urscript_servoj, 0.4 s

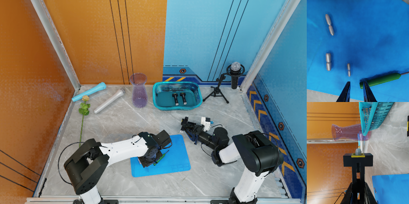R joints 14 105 23 75 -37 85, 352 -114 110, 62 78 -10, -5 -8 -100, 16. L joints -53 98 62 -49 -7 -84, 207 66 40, 16 -1 -99, 52 -85 9, 21. Camera -132 55 900, 64 0 -77, 0 -100 1
servoj([0.2446, 1.8271, 0.4036, 1.3029, -0.6501, 1.4865]) # right
rq_move(212) # right
servoj([-0.9210, 1.7064, 1.0842, -0.8495, -0.1178, -1.4623]) # left
rq_move(197) # left

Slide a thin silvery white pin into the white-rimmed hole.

rq_move(255) # right
servoj([-0.9241, 1.7240, 1.0666, -0.8624, -0.1318, -1.4659]) # left
rq_move(196) # left
